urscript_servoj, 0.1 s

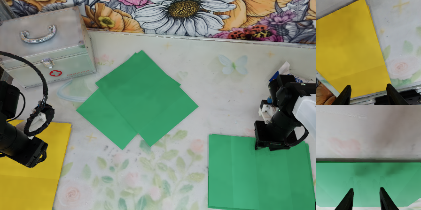R joints 1 125 95 -73 0 1, 357 -293 37, -23 0 -97, 0 -100 0, 39. L joints 8 92 71 -70 0 27, 273 341 118, -2 0 -100, -34 -94 0, 55. Camera 149 3 772, 40 3 -92, 8 -100 0
servoj([0.0232, 2.1801, 1.6534, -1.2764, -0.0067, 0.0259]) # right
rq_move(149) # right
servoj([0.1342, 1.6071, 1.2430, -1.2244, -0.0041, 0.4778]) # left
rq_move(105) # left

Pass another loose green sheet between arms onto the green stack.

servoj([0.0230, 2.1370, 1.7944, -1.4602, -0.0077, 0.0316]) # right
rq_move(148) # right
servoj([-0.0138, 1.7119, 1.3328, -1.1505, 0.0235, 0.4195]) # left
rq_move(78) # left
